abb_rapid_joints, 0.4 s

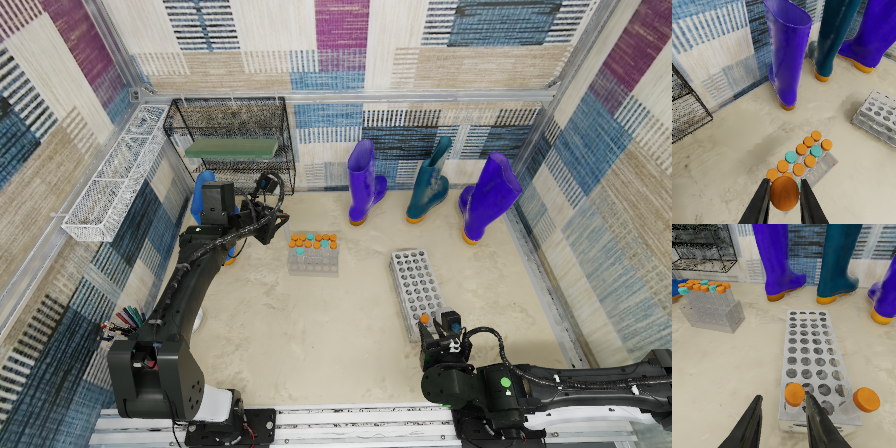R joints 85 43 24 -30 67 49, 169 -149 162, 93 18 -32, 18 -98 -2, 32. L joints -3 83 74 -27 35 22, 410 190 271, 63 -60 -49, -69 -73 1, 20. Camera -114 60 889, 62 0 -78, -2 -100 -1
T_ROB_R: MoveAbsJ [85.4,43.3,23.7,-30.2,66.6,48.9], vmax, fine, tool0;
T_ROB_R: g_MoveTo 32.3;
T_ROB_L: MoveAbsJ [-3.2,82.9,74.5,-27.1,34.6,22.5], vmax, fine, tool0;
T_ROB_L: g_MoveTo 19.8;

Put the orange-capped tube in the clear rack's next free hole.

T_ROB_R: MoveAbsJ [85.3,43.7,24.9,-33.7,69.0,51.1], vmax, fine, tool0;
T_ROB_R: g_MoveTo 33.4;
T_ROB_L: MoveAbsJ [-2.8,82.8,73.1,-26.8,36.1,23.2], vmax, fine, tool0;
T_ROB_L: g_MoveTo 13.4;
